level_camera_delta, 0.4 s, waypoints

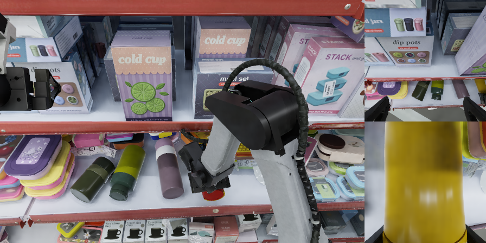R 106 666 422, 22 84 50, 96 -28 5, 80. L -278 243 347, -1 55 83, 100 0 2, 93. Camera 757, 1 68 73, 100 -1 0

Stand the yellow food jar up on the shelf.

R510467497488474467480 L500500500
